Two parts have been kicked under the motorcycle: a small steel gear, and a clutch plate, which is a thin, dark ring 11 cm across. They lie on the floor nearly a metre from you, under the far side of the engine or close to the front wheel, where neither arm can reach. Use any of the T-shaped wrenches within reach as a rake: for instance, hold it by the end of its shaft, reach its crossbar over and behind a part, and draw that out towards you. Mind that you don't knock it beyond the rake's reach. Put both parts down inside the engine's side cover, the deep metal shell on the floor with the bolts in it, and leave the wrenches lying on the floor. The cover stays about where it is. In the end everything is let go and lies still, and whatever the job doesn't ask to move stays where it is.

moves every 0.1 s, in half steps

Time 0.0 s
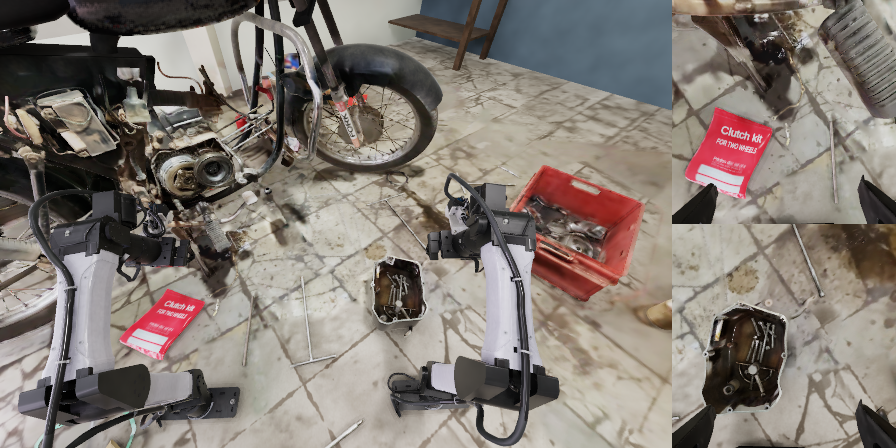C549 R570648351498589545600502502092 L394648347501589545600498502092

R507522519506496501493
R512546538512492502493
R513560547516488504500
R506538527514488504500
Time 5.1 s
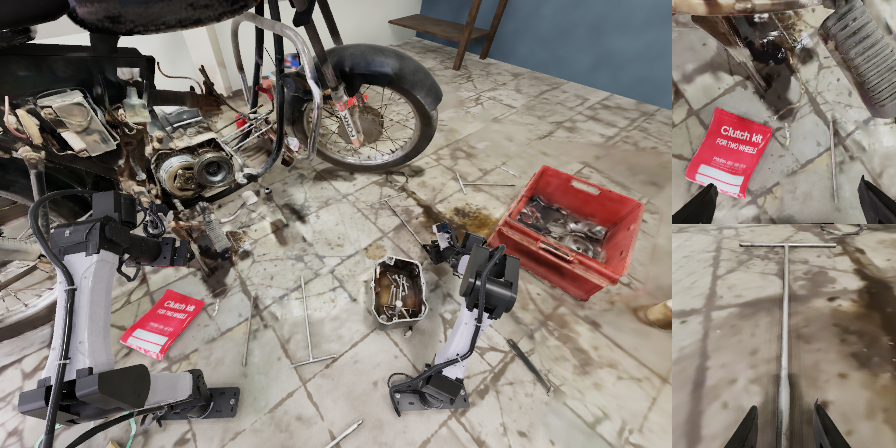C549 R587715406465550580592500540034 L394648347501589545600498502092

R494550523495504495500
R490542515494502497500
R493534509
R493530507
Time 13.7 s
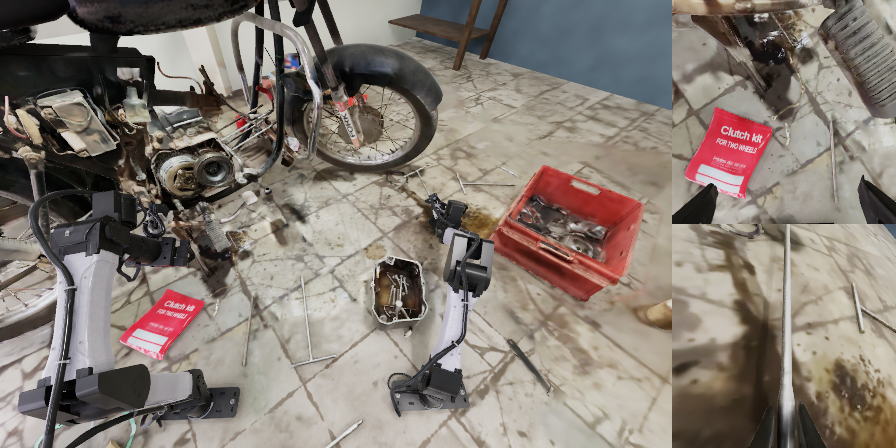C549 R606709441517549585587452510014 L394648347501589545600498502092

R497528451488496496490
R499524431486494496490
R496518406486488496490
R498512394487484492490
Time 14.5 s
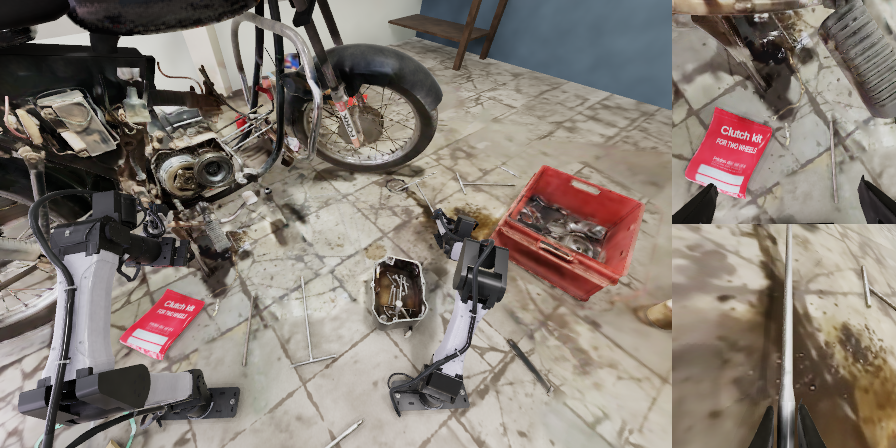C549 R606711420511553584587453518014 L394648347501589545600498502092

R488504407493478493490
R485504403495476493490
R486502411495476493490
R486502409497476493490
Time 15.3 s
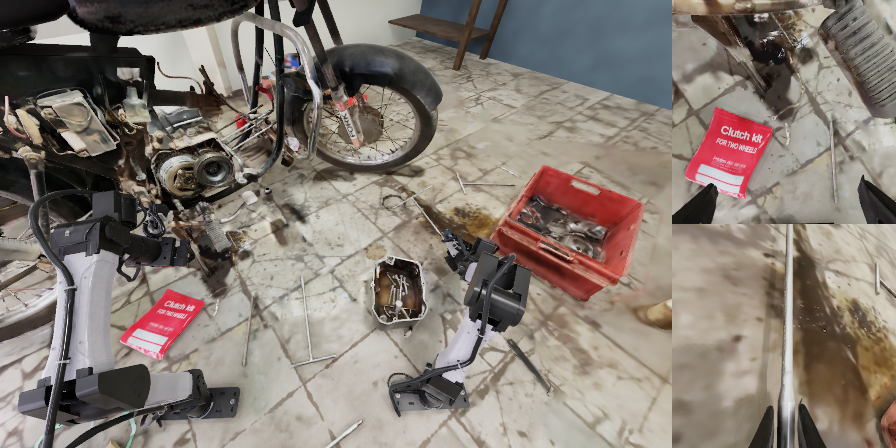C549 R607711396501555583582452531014 L394648347501589545600498502092

R477500411498476498490
R475498411499474496490
R473500411499474496490
R471500413498474498490
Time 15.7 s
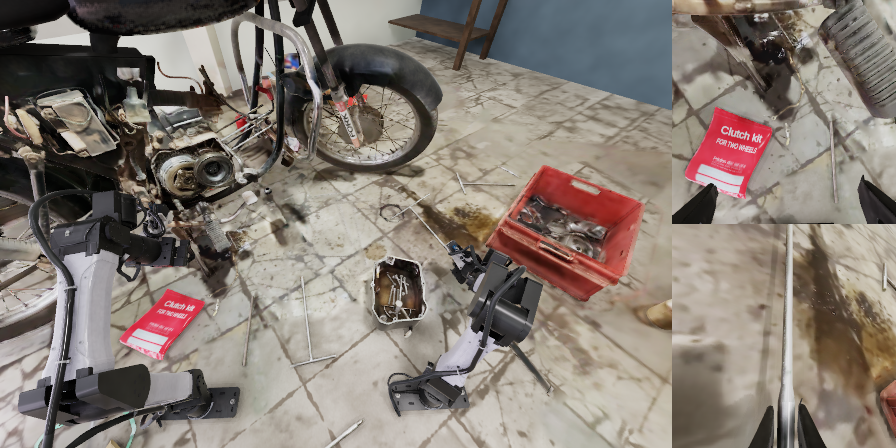C549 R607710384496556582580452537014 L394648347501589545600498502092

R471502437500478498490
R471484463500484510490
R469466477496488524490
R476446488497490532490
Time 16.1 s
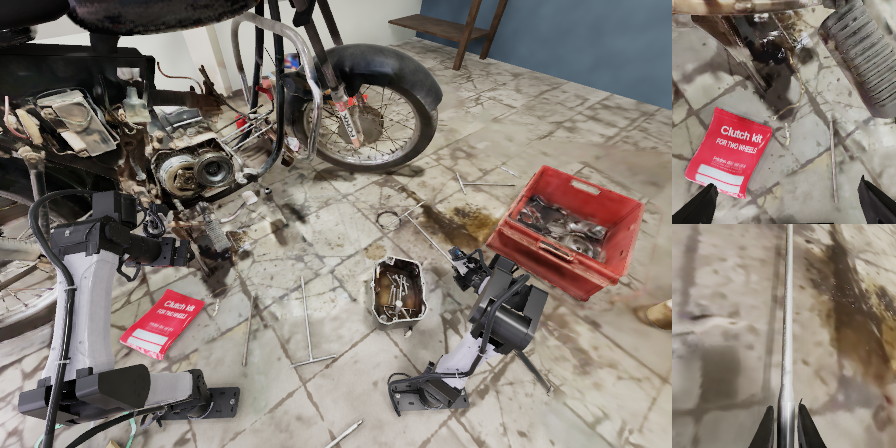C549 R604711378487561578582462543014 L394648347501589545600498502092

R488424502503494533490
R491428507510494524490
R489442504516494515490
R484458498515492510490
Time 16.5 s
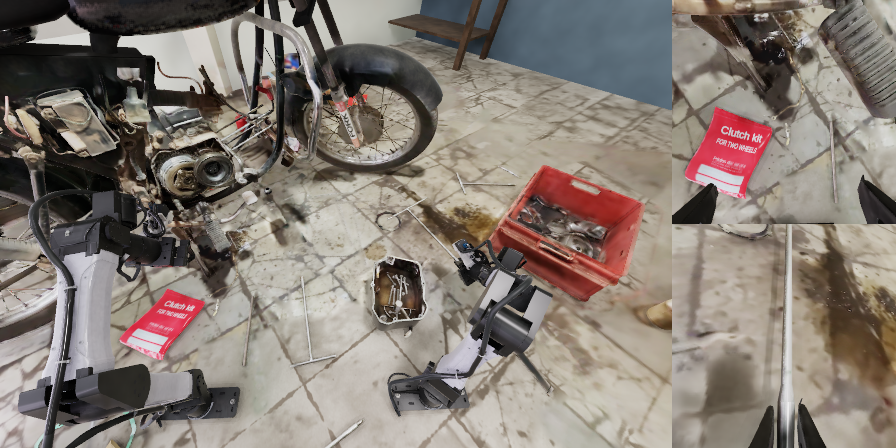C549 R605705380483561577585470543014 L394648347501589545600498502092

R483470493511492508490
R485470494511492506490
R485470494509494505490
R484476496509494505490
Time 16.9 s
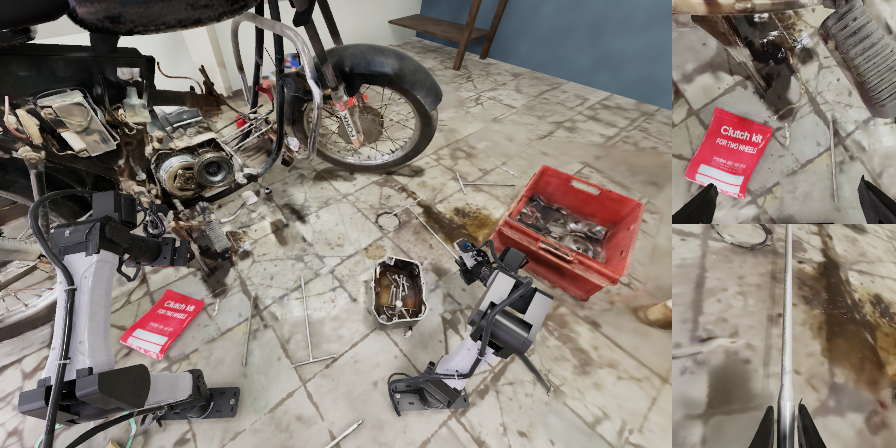C549 R605702380481558579585469543014 L394648347501589545600498502092

R484486496505494505490
R487502494501496506490
R493508493
R495510493
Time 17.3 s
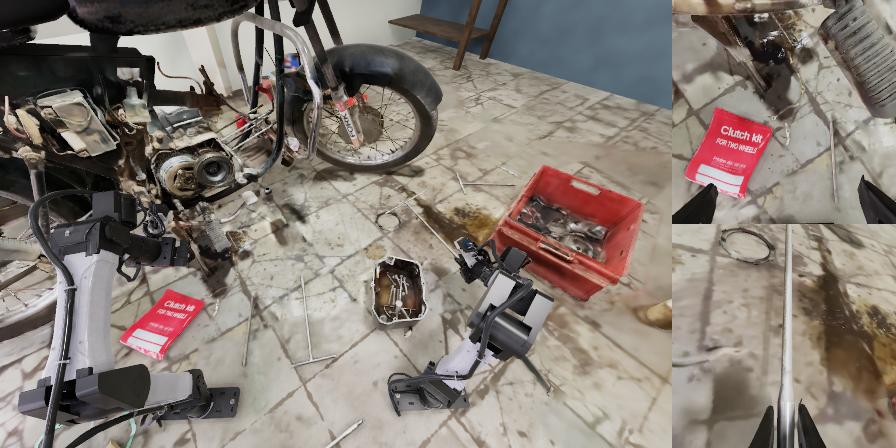C549 R604700380478555580584469544014 L394648347501589545600498502092

R497510493
R497510495
R498506498
R500504498
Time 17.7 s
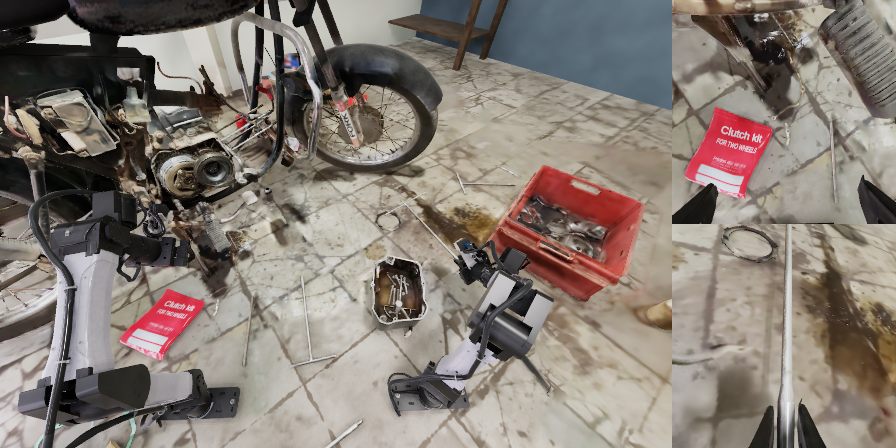C549 R603701379478556580585470544014 L394648347501589545600498502092

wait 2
R479496519494502499490
R456490538490504498490
R443482554486508498490
R456478548490508496490
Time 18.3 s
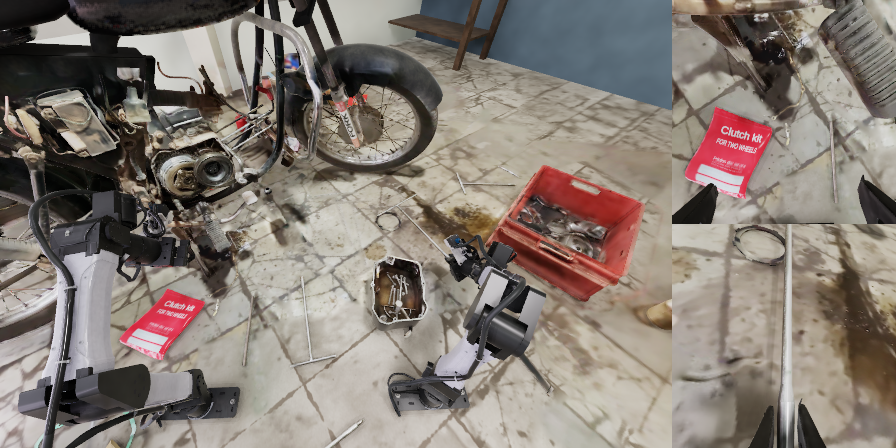C549 R595702382476561576585476547014 L394648347501589545600498502092

R469468554493512495490
R470460564493514493490
R462454575493514491490
R472458562497510491490
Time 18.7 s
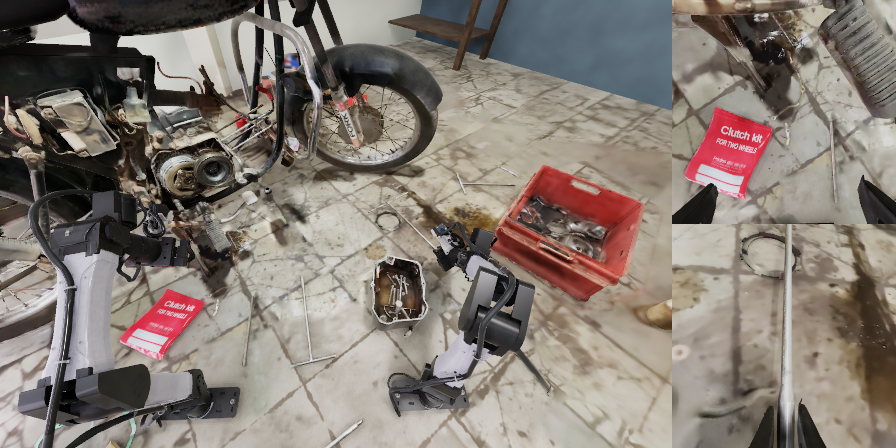C549 R586699389477566572586478547014 L394648347501589545600498502092

R471466558495512493490
R464472559493514493490
R451472569491514493490
R464480559495512495490
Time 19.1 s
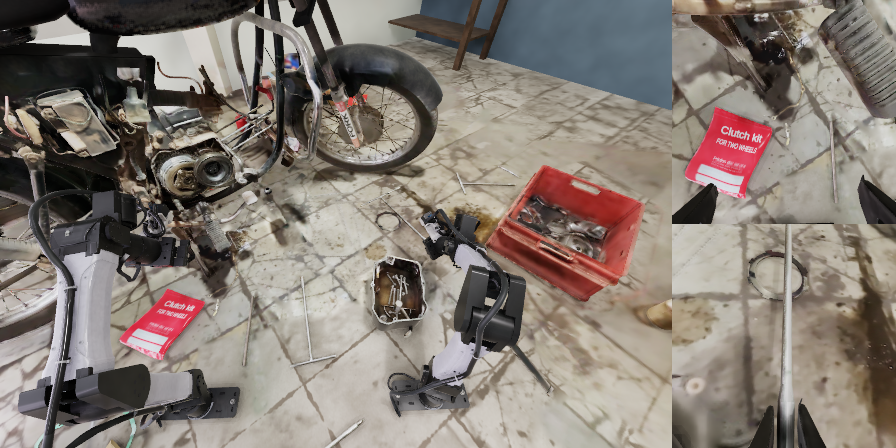C549 R577695396479569569586480546014 L394648347501589545600498502092

R463490553495514495490
R456498550491514495490
R443494556491514495490
R456492550495512495490
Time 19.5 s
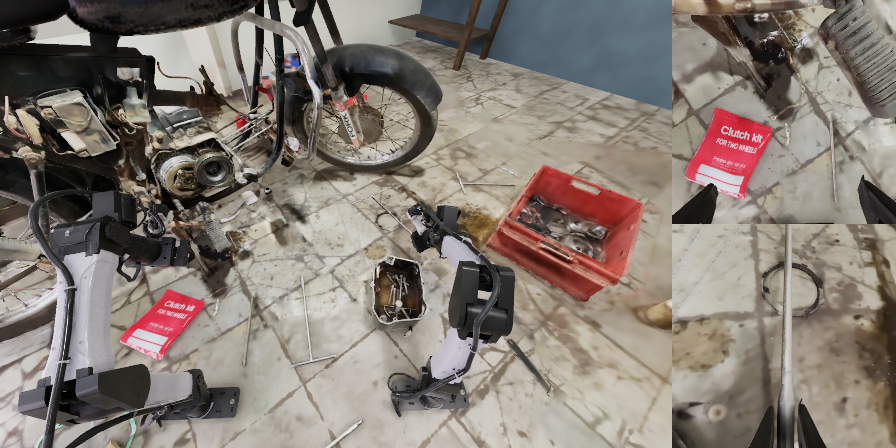C549 R567694400480573566587483545014 L394648347501589545600498502092

R456492546499514496490
R449494541499516496490
R435496542497516495490
R450496537499512496490
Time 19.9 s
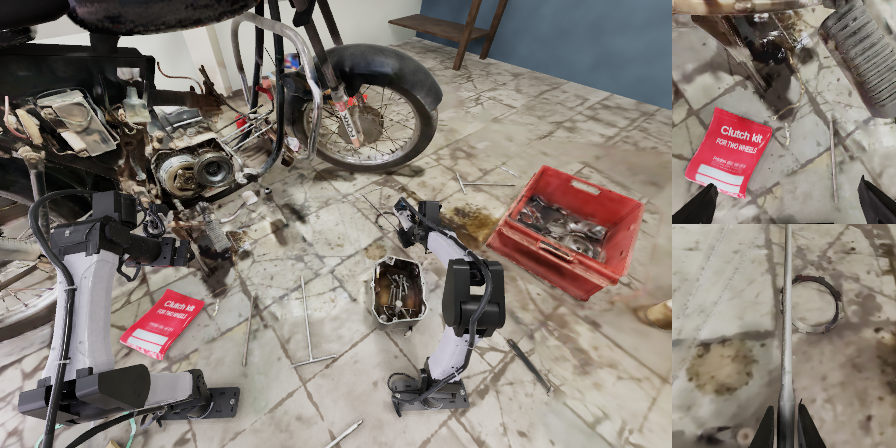C549 R556694403480574564589486544014 L394648347501589545600498502092

R450496537501514496490
R446496534501514494490
R434496536501516494490
R446496532501512494490
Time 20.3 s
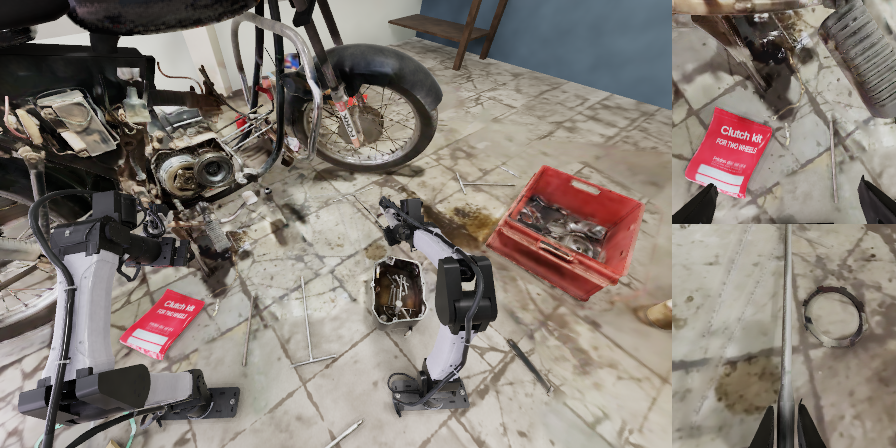C549 R544694405481576562590488543014 L394648347501589545600498502092

R446498532503514494490
R444500532503516494490
R432500534503516494490
R451498531505514495490
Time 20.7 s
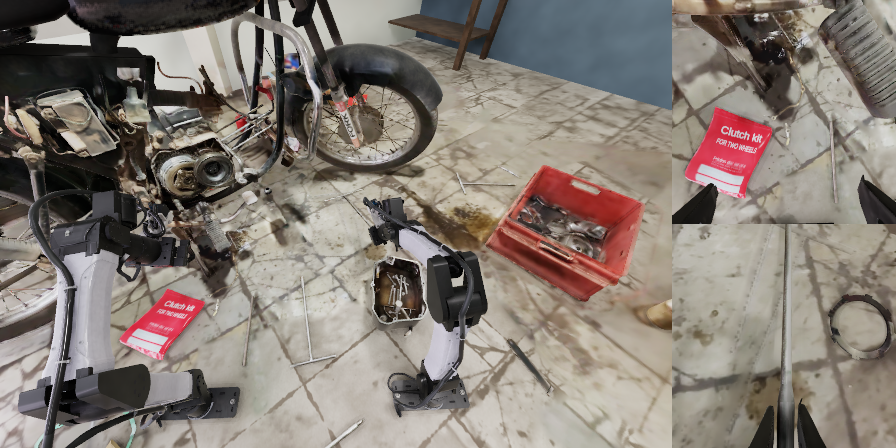C549 R535695405481577561591489541014 L394648347501589545600498502092

R449500529507514495490
R445504528509514495490
R433506530509516495490
R423510526513514496490
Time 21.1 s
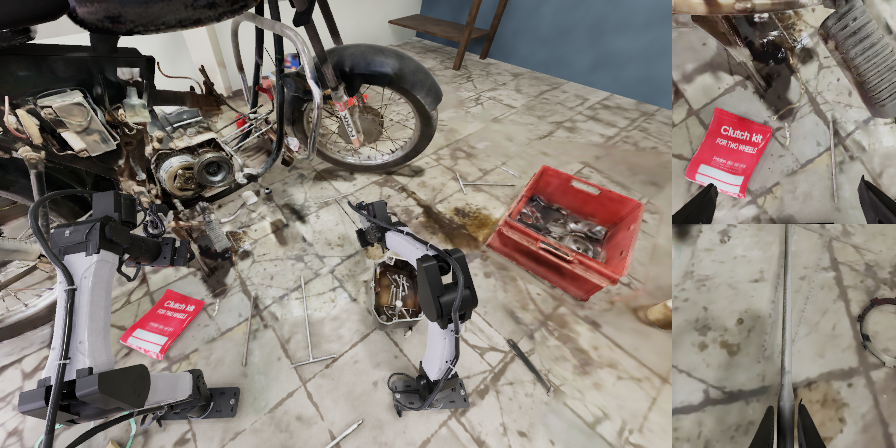C549 R522698404480577560591492540014 L394648347501589545600498502092

R421512524515514496490
R432512524515516494490
R437522516515516494490
R437526514517516495490
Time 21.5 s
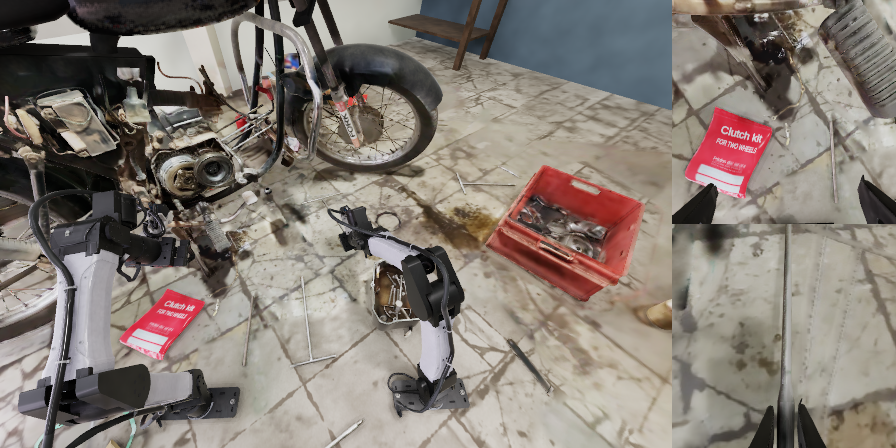C549 R508701404479574564592493539014 L394648347501589545600498502092

R443526513517516495490
R447540502513516492490
R446552498511518492490
R454554497510518489490
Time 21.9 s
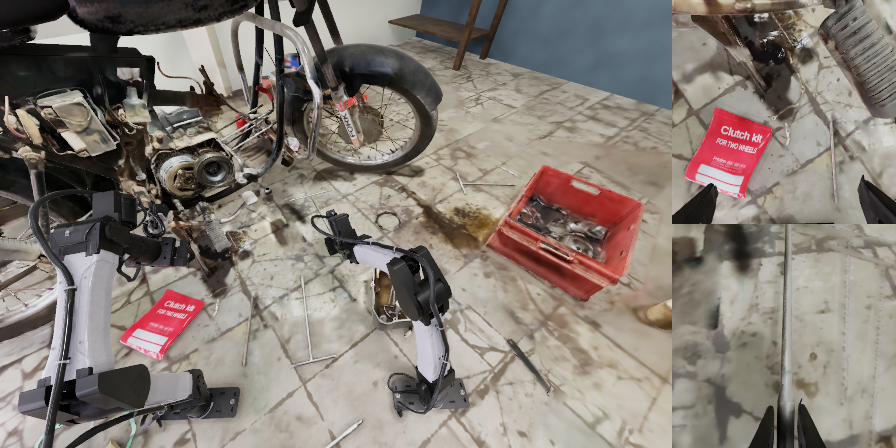C549 R495704403477569569592493538014 L394648347501589545600498502092

R452556495512516490490
R450554496513516492490
R460548500513518492490
R476560500512518490490
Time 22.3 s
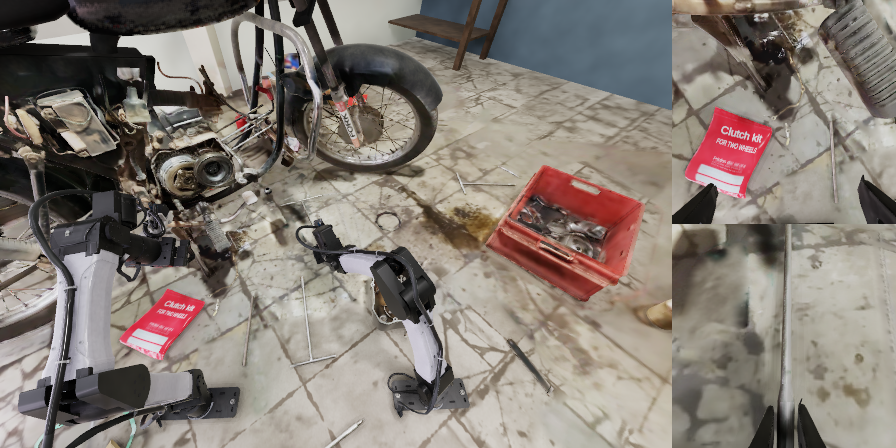C549 R484711400477567571593493537014 L394648347501589545600498502092

R491566509512518490490
R506564513510516489490 L530500490502508500487
R515564508506516487490 L557500483506516499487
R517560507506514487490 L579498474508520499494
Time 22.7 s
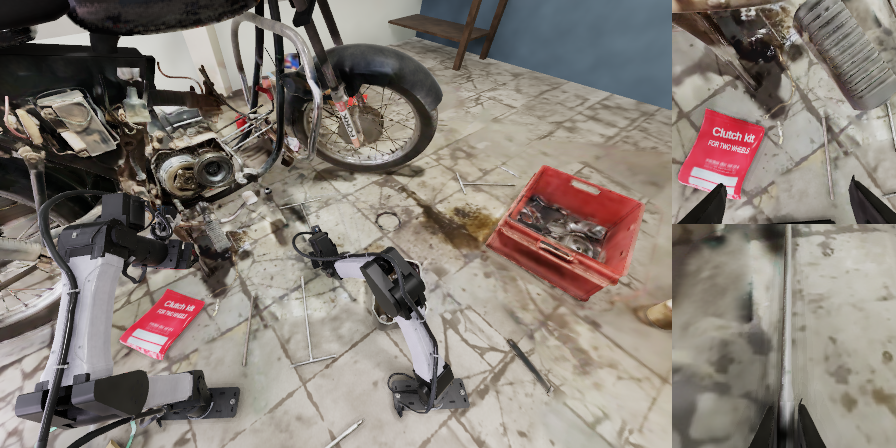C549 R482718401478565573593493535014 L400649345504589545600497495080

R515546506506514487490 L552492480508512501500
R516540502504512486490 L550496479508510501487
R516536500504512486490 L558502481508512501487
R516536500504510486490 L575504475510518502494
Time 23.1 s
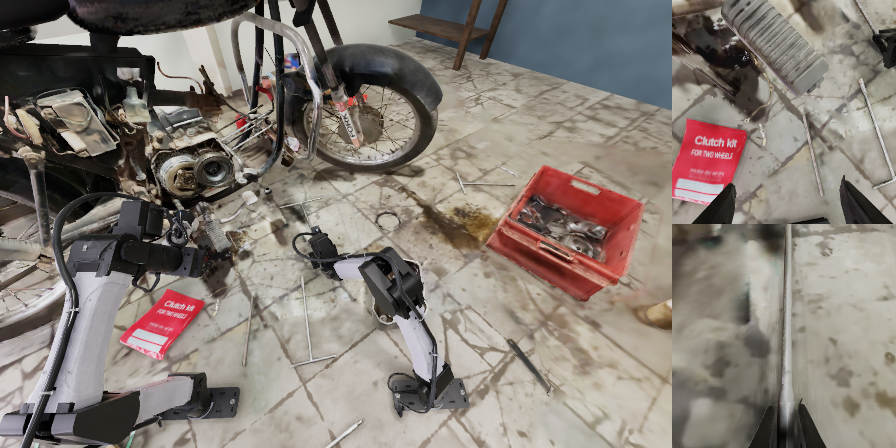C549 R482719401478564574594493534014 L412649342510587548599498484067

R516536499502510486490 L547498483508510501500
R516534499502510486522 L546506491508504501489
R516530499502510488522 L555516500510504502489
R516524500502508490516 L571522499510506502495
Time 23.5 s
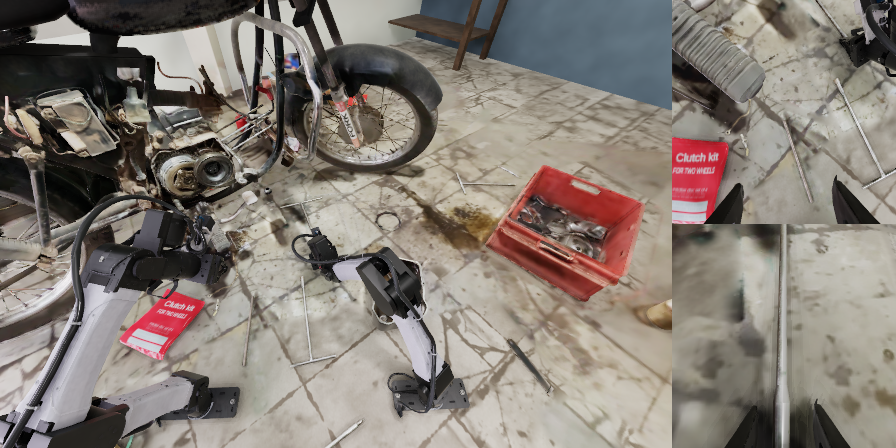C549 R483720402482563576594490532034 L424650340515584551597498475057

R514492498499506492505 L564528506510498502493
R516462499497504493500 L556534519512490502493
R516430502 L551540526512486502500
R512430504 L527530518508486503500
